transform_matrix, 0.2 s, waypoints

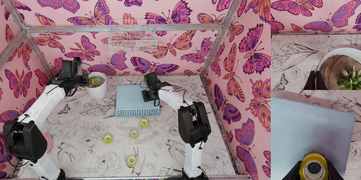R 468 -136 105, 48 14 -87, 27 -96 0, 46. L 496 233 246, 77 -3 -64, -3 -100 1, 6. Camera -125 -51 892, 63 -1 -77, -2 -100 0
right matrix: 0.833 0.272 0.482 0.468 0.235 -0.962 0.137 -0.136 0.501 -0.001 -0.865 0.105; gripper: 0.046
left matrix: 0.642 -0.032 0.766 0.496 -0.012 -0.999 -0.031 0.233 0.766 0.011 -0.642 0.246; gripper: 0.006

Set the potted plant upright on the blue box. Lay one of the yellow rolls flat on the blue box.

right gripper: 0.068
left matrix: 0.644 -0.032 0.764 0.496 -0.015 -0.999 -0.029 0.233 0.765 0.007 -0.644 0.246; gripper: 0.000
